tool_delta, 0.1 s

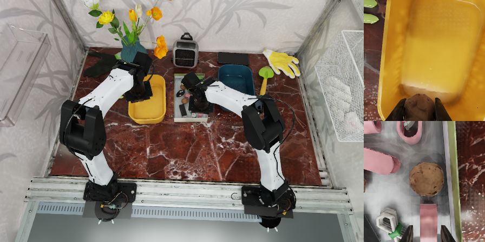R 88 858 494, 4 97 24, 99 -1 -11, 30. L -170 778 504, -7 97 24, 96 0 27, 30. Camera 891, 1 89 45, 100 -1 0

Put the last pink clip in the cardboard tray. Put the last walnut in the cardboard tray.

R515513441499504497501 L496508497499499504470
